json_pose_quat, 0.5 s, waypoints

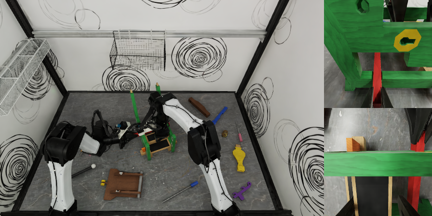R 366 -33 90, -11 24 -96, 94 35 -2, 56. L 397 80 44, 35 -90 -26, -93 -36 0, 12. Camera -125 -53 897, 64 -1 -77, -1 -100 1
{"right": {"position": [0.366, -0.033, 0.090], "rotation": [0.114, -0.564, -0.815, -0.067], "gripper": 0.056}, "left": {"position": [0.397, 0.080, 0.044], "rotation": [0.343, 0.654, -0.450, 0.503], "gripper": 0.012}}

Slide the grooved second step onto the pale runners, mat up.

{"right": {"position": [0.405, -0.024, 0.098], "rotation": [0.074, -0.562, -0.813, -0.131]}, "left": {"position": [0.383, 0.070, 0.044], "rotation": [0.366, 0.638, -0.467, 0.491], "gripper": 0.007}}
